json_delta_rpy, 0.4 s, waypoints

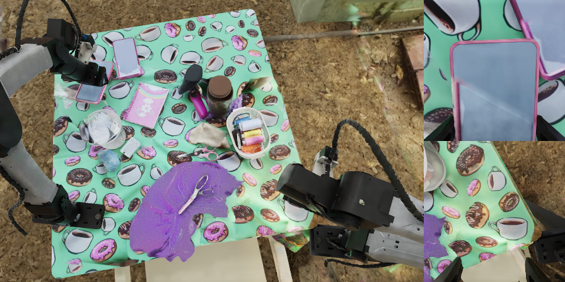R 100 -228 139, 22 3 -97, -28 -95 -10, 67. L 425 418 39, 27 -3 -96, -9 -100 1, 82. Camera -17 -24 810, 33 4 -94, 10 -99 -1

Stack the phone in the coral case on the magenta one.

{"right": {"position": {"x": -0.2, "y": 0.0, "z": 0.0}, "rotation": {"roll": 0.0, "pitch": 0.1, "yaw": 0.0}}, "left": {"position": {"x": 77.7, "y": -46.4, "z": 3.7}, "rotation": {"roll": 0.6, "pitch": -2.2, "yaw": 18.1}, "grip": 0.81}}
